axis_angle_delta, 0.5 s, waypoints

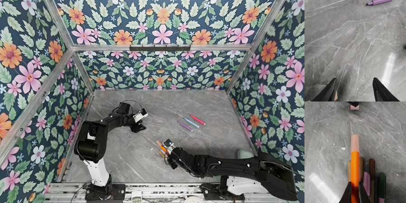R 181 -29 81, 56 46 -69, 65 -76 3, 14. L 374 128 68, 23 -66 -72, -90 -43 10, 56. Camera -113 57 903, 64 1 -77, 0 -100 -1

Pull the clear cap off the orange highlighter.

right position: 11.1 -2.8 3.6; rotation: -0.09 -0.20 0.98 42.4; gripper: 0.0
left position: -3.1 -3.7 4.1; rotation: -0.26 0.39 -0.88 18.9; gripper: 5.6
